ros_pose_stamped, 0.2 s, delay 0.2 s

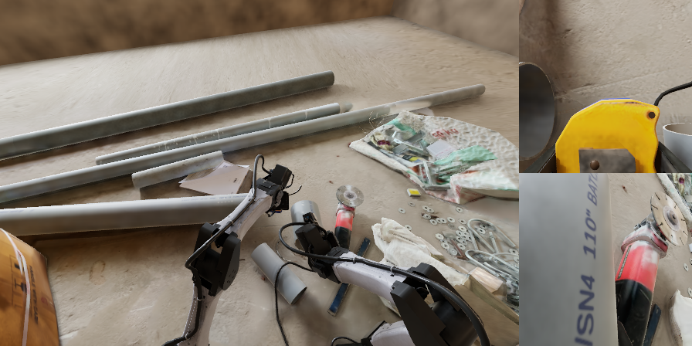R 340 -189 99, 73 -38 -57, 0 -84 55, 11. L 480 -18 124, 49 -8 -87, -11 -99 3, 70. Camera -65 41 861, 70 -1 -72, -6 -100 -4
right_pose: {position: {x: 0.3397, y: -0.1886, z: 0.0987}, orientation: {x: 0.879, y: 0.112, z: 0.381, w: 0.264}}
right_gripper: {position: 0.0111}
left_pose: {position: {x: 0.4804, y: -0.0182, z: 0.1241}, orientation: {x: 0.965, y: -0.050, z: 0.256, w: 0.029}}
left_gripper: {position: 0.0697}

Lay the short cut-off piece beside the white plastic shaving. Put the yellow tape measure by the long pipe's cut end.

right_pose: {position: {x: 0.3451, y: -0.1946, z: 0.0871}, orientation: {x: 0.871, y: 0.081, z: 0.385, w: 0.294}}
right_gripper: {position: 0.0000}
left_pose: {position: {x: 0.4762, y: -0.0101, z: 0.0385}, orientation: {x: 0.973, y: -0.050, z: 0.223, w: 0.003}}
left_gripper: {position: 0.0287}
